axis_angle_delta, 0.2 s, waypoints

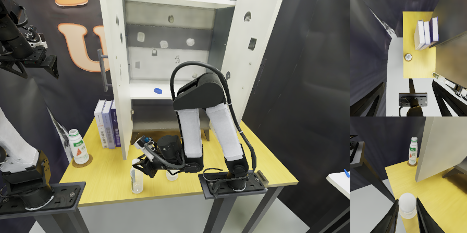R 134 37 189, 42 81 -41, 89 -46 1, 32. L 272 357 494, 45 -1 -89, 0 -100 2, 92. Camera -320 -18 683, 84 -15 -52, -14 -99 7

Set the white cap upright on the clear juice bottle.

right position: 0.5 0.7 -0.6; rotation: 0.67 -0.01 -0.74 1.0; gripper: 0.0
left position: 0.0 0.0 0.0; rotation: -0.29 -0.65 -0.71 0.1
